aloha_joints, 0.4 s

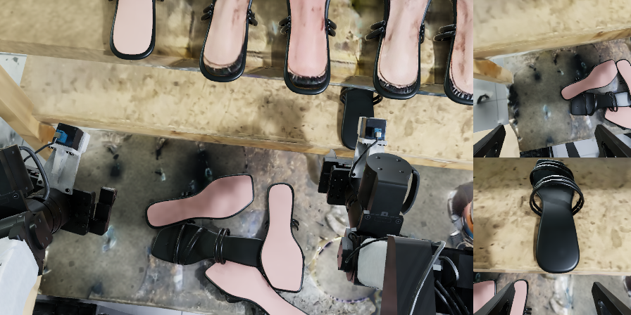R joints -4 97 20 40 -2 -3, 358 -193 271, 79 -1 -61, 0 -100 1, 80. L joints 24 70 26 -16 19 30, 263 235 299, 56 -11 -82, -20 -98 -1, 94. Camera 55 -22 1069, 34 3 -94, 9 -100 0
[0.413, 1.226, 0.446, -0.275, 0.337, 0.524, 0.99, -0.063, 1.701, 0.349, 0.692, -0.038, -0.050, 0.84]

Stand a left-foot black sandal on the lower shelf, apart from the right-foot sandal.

[0.413, 1.226, 0.446, -0.273, 0.337, 0.524, 1.00, 0.041, 1.645, 0.306, 0.534, 0.053, 0.000, 0.85]
